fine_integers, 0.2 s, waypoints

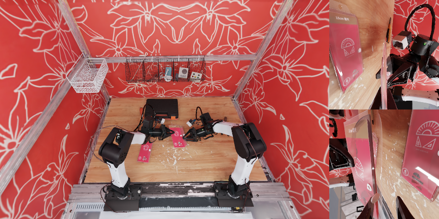R 291 -68 85, -13 88 -47, 8 -46 -88, 34. L 322 19 109, 15 -94 -31, 6 -30 95, 8. Camera -131 61 897, 64 1 -77, -1 -100 -2
29081,-6812,8516,-20516,-1562,820,3424,32155,1916,10948,18777,1560,978,786

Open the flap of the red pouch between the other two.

29269,-8614,7316,-20474,-1286,1002,3380,31908,1980,10747,18741,1658,821,0
